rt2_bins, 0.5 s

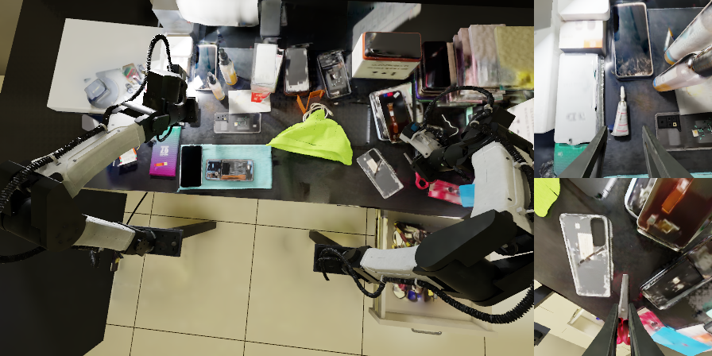R 293 -466 78, 4 6 -100, 66 -76 -2, 13. L 423 215 76, 53 1 -85, 2 -100 0, 43. Camera 134 -83 759, 13 6 -99, 9 -99 -4

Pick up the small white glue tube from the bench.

0 129 128 129 128 128 128 255 127 130 116 128 128 129 140
